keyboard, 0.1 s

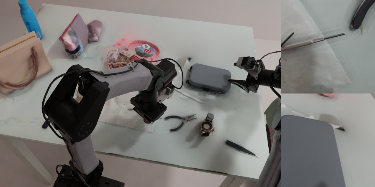R 343 759 634, -73 42 54, 40 -38 83, 65. L 24 789 461, 3 100 3, 72 0 -69, 31. Camera 843, 0 81 58, 100 1 0

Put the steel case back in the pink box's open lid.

L> r3 w6 i1 x5
